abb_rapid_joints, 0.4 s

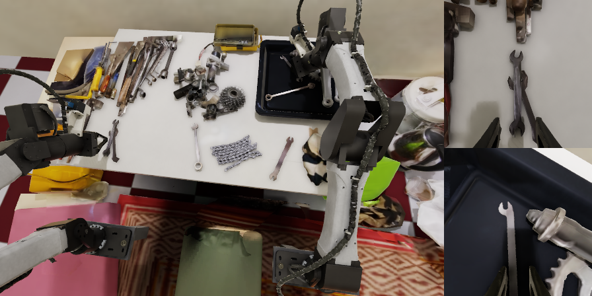R joints 1 156 142 -48 -12 -27, 624 -250 19, 45 23 -86, 51 -86 4, 25. L joints 16 72 34 -24 8 14, 279 355 60, 49 -1 -87, 0 -100 1, 39. Camera 102 -84 618, 32 9 -94, 12 -99 -6
T_ROB_R: MoveAbsJ [1.2,156.5,142.4,-48.2,-12.4,-27.0], vmax, fine, tool0;
T_ROB_R: g_MoveTo 25.1;
T_ROB_L: MoveAbsJ [15.9,72.2,34.3,-24.0,8.2,13.6], vmax, fine, tool0;
T_ROB_L: g_MoveTo 38.7;

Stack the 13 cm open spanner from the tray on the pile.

T_ROB_R: MoveAbsJ [1.3,158.0,145.5,-50.9,-13.0,-27.4], vmax, fine, tool0;
T_ROB_R: g_MoveTo 25.5;
T_ROB_L: g_MoveTo 38.5;
